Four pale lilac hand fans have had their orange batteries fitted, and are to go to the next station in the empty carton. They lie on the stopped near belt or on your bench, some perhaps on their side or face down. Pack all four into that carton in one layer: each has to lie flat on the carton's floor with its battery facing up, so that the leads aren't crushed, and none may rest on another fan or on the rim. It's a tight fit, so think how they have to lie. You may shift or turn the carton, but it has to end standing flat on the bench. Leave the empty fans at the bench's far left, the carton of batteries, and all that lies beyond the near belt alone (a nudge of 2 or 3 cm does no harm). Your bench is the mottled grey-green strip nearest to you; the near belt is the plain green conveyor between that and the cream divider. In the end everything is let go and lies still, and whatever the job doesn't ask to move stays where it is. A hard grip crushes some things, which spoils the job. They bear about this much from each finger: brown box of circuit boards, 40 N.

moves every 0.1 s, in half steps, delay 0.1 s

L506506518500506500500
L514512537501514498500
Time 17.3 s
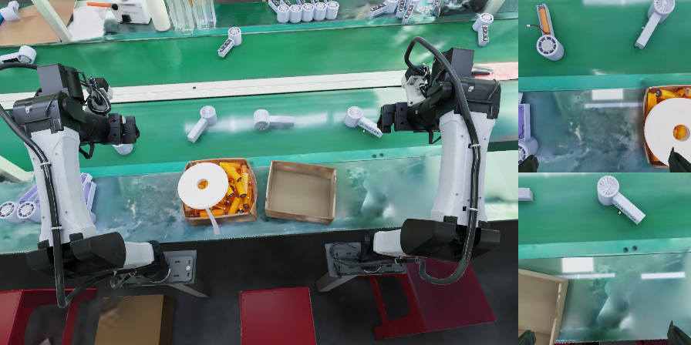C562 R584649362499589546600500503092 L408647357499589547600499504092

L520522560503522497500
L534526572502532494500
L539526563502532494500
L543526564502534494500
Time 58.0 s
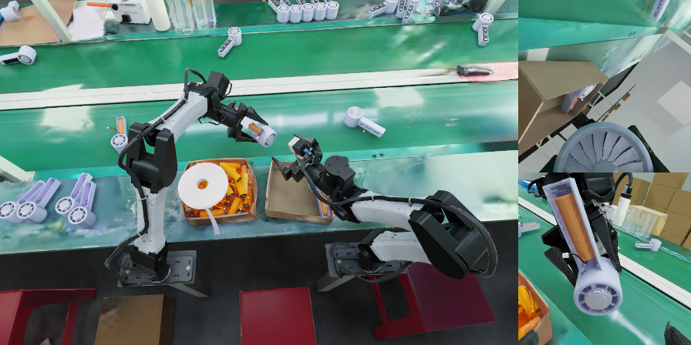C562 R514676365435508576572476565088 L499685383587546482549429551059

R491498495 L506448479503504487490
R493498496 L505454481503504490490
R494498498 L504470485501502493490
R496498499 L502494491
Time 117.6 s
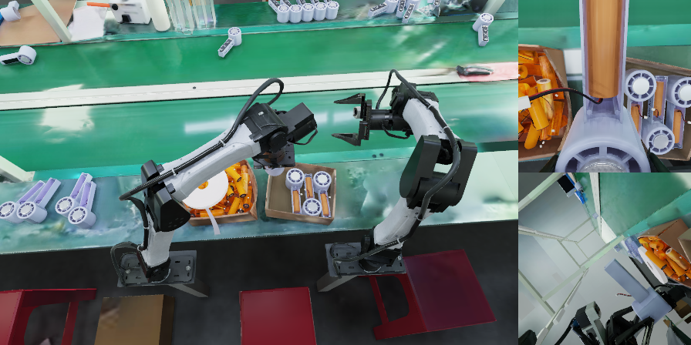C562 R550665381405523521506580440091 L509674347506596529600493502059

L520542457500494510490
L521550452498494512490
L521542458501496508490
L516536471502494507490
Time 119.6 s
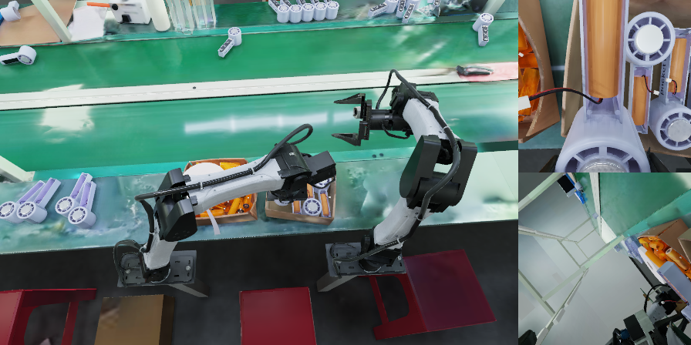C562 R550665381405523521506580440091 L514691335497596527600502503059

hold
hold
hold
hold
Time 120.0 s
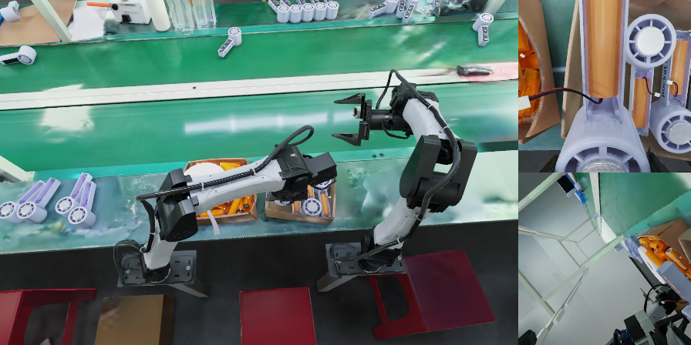C562 R550665381405523521506580440091 L514691335496596528600503503059

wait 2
L499510502498498496490
L495524506498496493490
L490532502
L487526500
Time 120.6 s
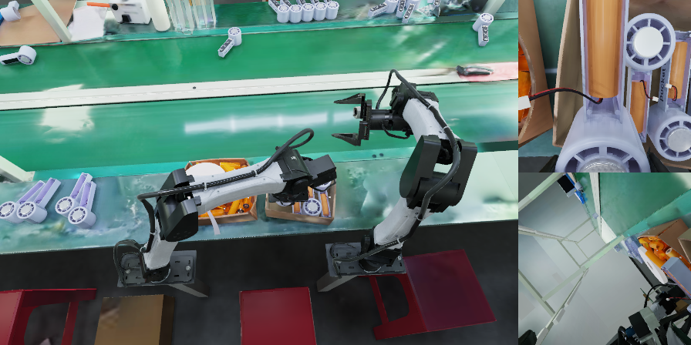C562 R550665381405523521506580440091 L514696335497596528600502504059

L492518494
L495518491
L493518489
L495518491497498495490
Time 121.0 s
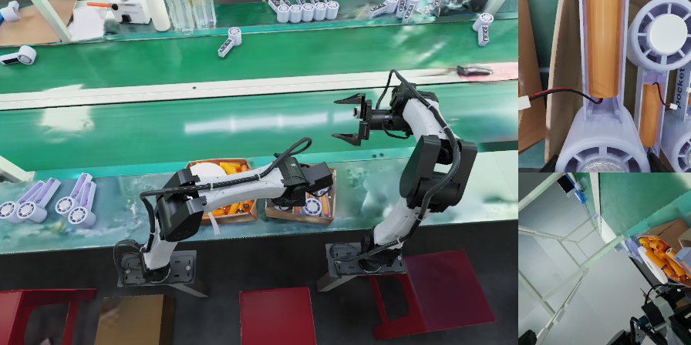C562 R550665381405523521506580440091 L513703335496596528600503504059

L497516495494498495490
L498514499491500495490
L500514503488500496490
L498520506485500496490
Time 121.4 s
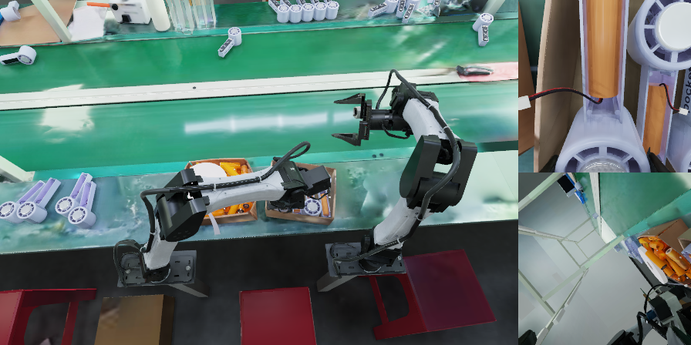C562 R550665381405523521506580440091 L514706334498596527600501505059

L495522506484500497490
L492524509484502500490
L491524508486502501490
L495522506487502500490
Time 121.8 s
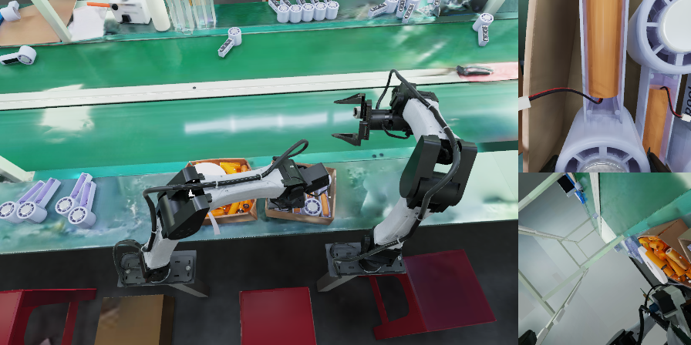C562 R550665381405523521506580440091 L514709335498598522600501505059

L495518506488502498490
L496518505490502500490
L495518503493502499490
L493518502493502499490
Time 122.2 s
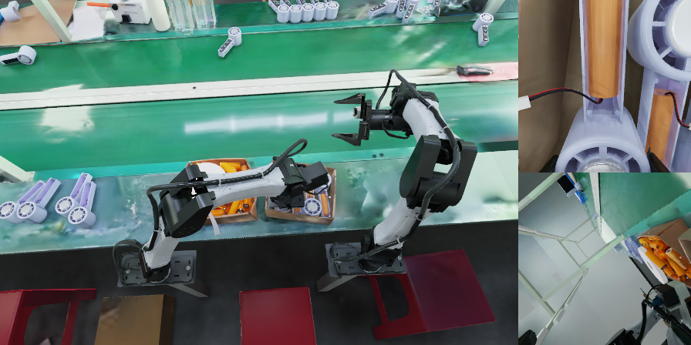C562 R550665381405523521506580440091 L515711335499598520600500505059

L490512502494502501490
L492508504494502501490
L493506505494502501490
L493506505494502501490
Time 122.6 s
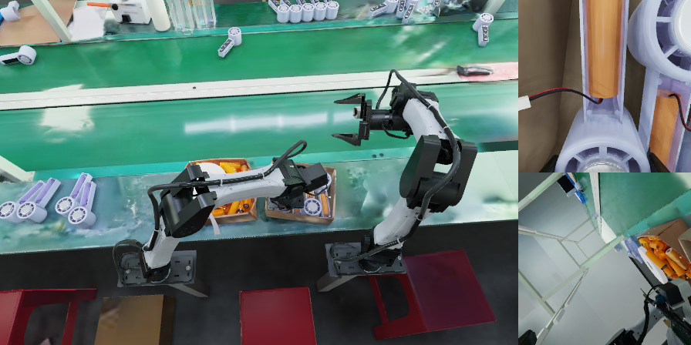C562 R550665381405523521506580440091 L514712335499598519600500505059

L493506505494502501490
L495504503
L496504499
L497502497
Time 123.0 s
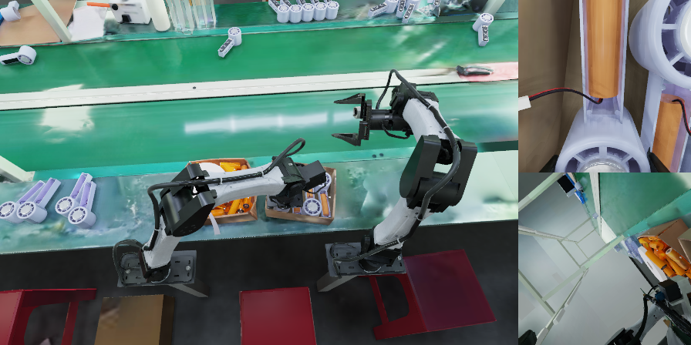C562 R550665381405523521506580440091 L514713336499598518600500504059

hold
hold
hold
L500500500500500500514
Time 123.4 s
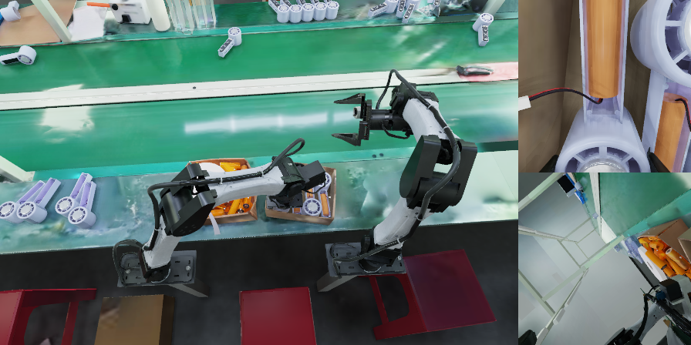C562 R550665381405523521506580440091 L514713336499599517600501504059

L500498500500500500507
L500494500500498500505
L502490501
L504482501
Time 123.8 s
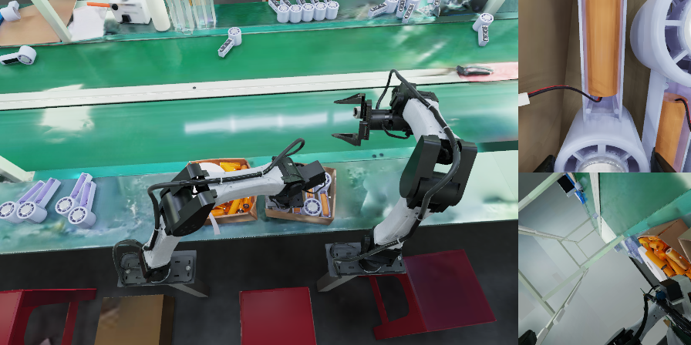C562 R550665381405523521506580440091 L514713336499599517600501504066

L507472504
L511458506
L516448508502500494500
L516436508502500494500
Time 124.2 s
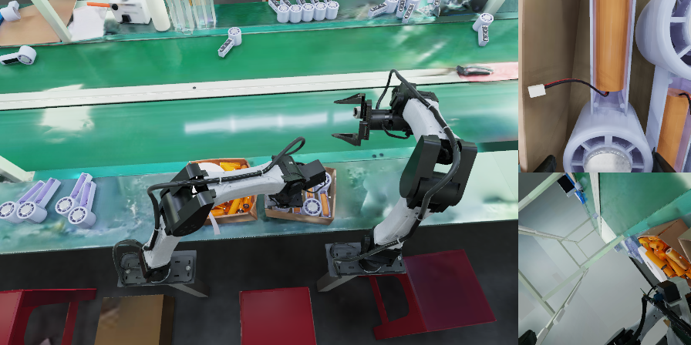C562 R550665381405523521506580440091 L513710335497599516600503504066

L516426508504498493500
L515422513505498491500
L513422513504498488500
L508410522510494482500
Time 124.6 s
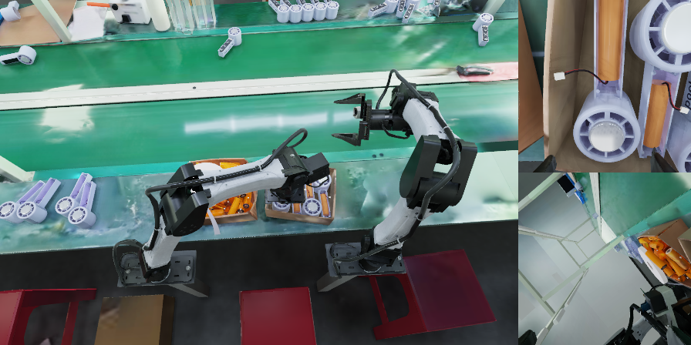C562 R550665381405523521506580440091 L513702336496599515600503504066

L503396528511492478500
L495374537517490470500
L493358543520488462500
L487360541520488462500
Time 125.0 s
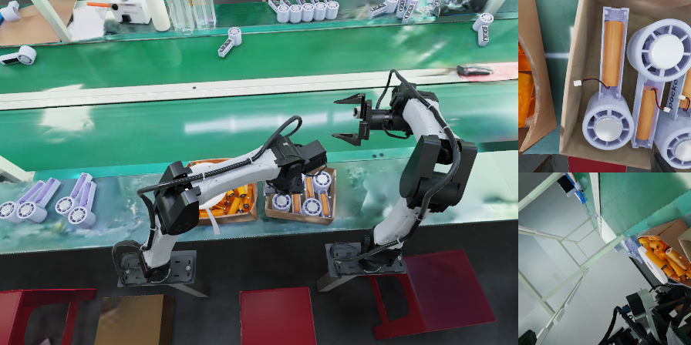C562 R550665381405523521506580440091 L511691340503598519599495509066

L484372539521488465500
L491408524516492474500
L500436513511496483500
L505456504507498488500
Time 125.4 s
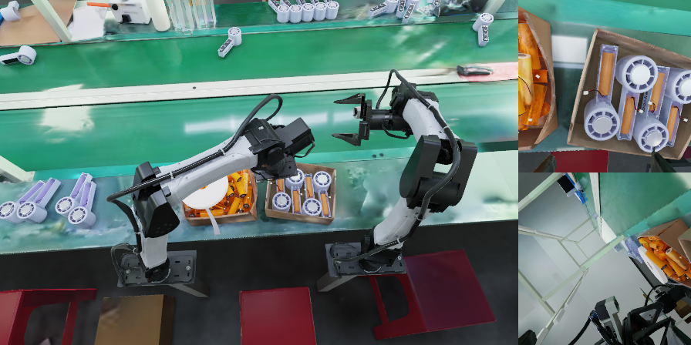C562 R550665381405523521506580440091 L508680345512596525598484513066

L506462505506500489500
L505462504506500489500
L506462505506500489500
L505464504506500489500
L503470503506500492500
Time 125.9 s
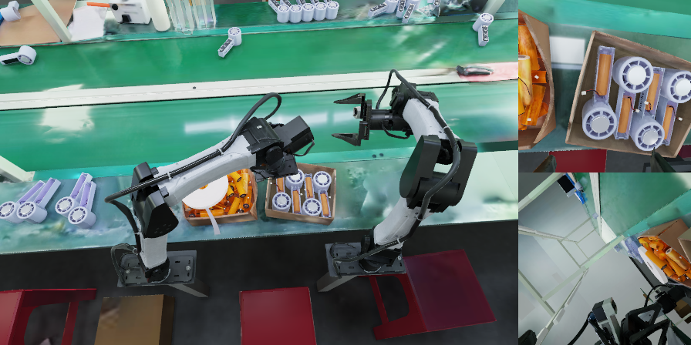C562 R550665381405523521506580440091 L509678345514595526597482513066

L502482501504500495500
L502494501
hold
hold
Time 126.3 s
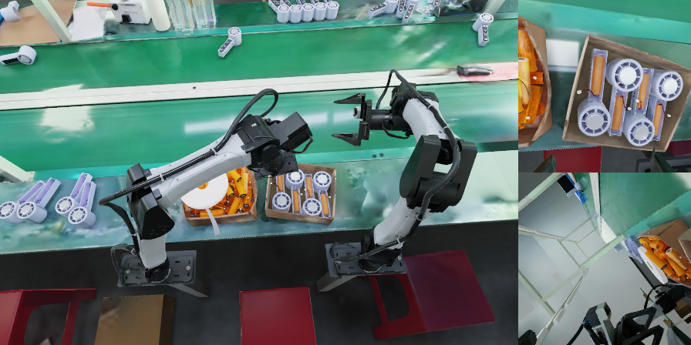C562 R550665381405523521506580440091 L509675345517595528597479513066

hold
hold
hold
hold
